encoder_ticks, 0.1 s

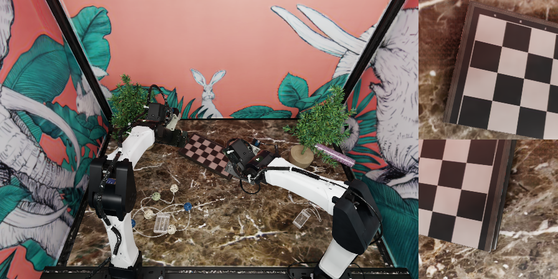R joints 44 98 79 -40 22 64, 347 -55 143, 56 3 -83, -34 -90 -26, 66. L joints -11 113 93 -36 16 5, 491 192 144, 48 -34 -81, -36 -92 17, 92. Camera -116 55 880, 64 0 -77, 0 -100 0
2548,3165,2950,1591,2299,2777,66,1918,3328,3105,1633,2225,2108,92

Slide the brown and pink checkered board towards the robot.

2548,3166,2952,1588,2302,2778,65,1912,3359,3140,1597,2244,2128,93
